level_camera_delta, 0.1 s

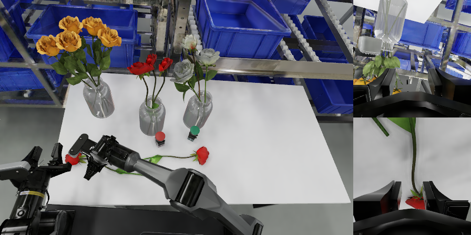R -185 785 227, -29 95 14, -41 1 -91, 31. L -299 635 208, -8 24 97, -97 22 -13, 48. Camera 845, 11 88 47, 99 -13 0

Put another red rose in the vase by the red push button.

R506499498499500497499 L500500500500500500501
